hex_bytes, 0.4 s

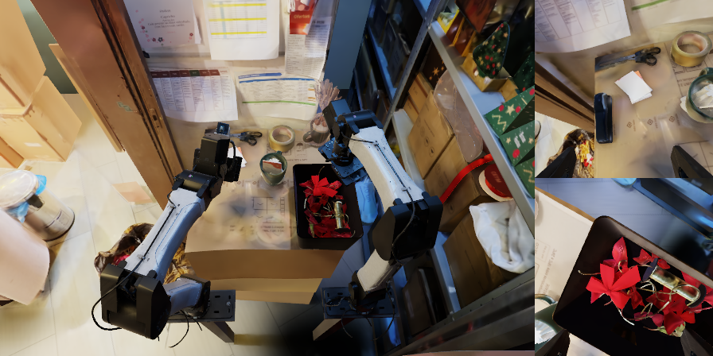R 210 714 503, 11 97 21, 49 13 -86, 89. L -136 684 520, -4 62 79, 97 20 -10, 79. Camera 921, 0 83 55, 100 0 0

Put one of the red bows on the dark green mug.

73E7508D578E7BBA281017A05D16907D361272C296
